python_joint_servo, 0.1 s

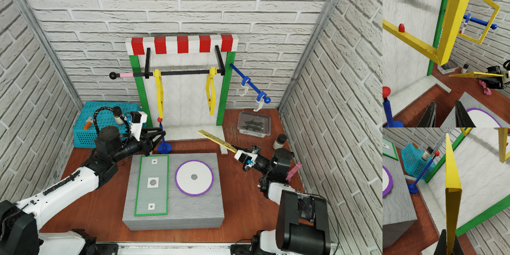R joints -13 81 25 50 -64 -48, 341 -228 204, 63 78 -6, 60 -44 67, 4. L joints -26 75 47 22 27 -13, 346 53 295, 60 -79 -11, -74 -60 29, 23. Camera -115 -57 903, 62 0 -78, 0 -100 1
right.servo_j([-0.232, 1.415, 0.437, 0.870, -1.119, -0.837])
right.gripper.move(0.004)
left.servo_j([-0.449, 1.318, 0.818, 0.377, 0.467, -0.232])
left.gripper.move(0.023)

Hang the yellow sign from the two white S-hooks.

right.servo_j([-0.244, 1.367, 0.468, 0.755, -1.031, -0.623])
right.gripper.move(0.000)
left.servo_j([-0.469, 1.279, 0.785, 0.301, 0.514, 0.032])
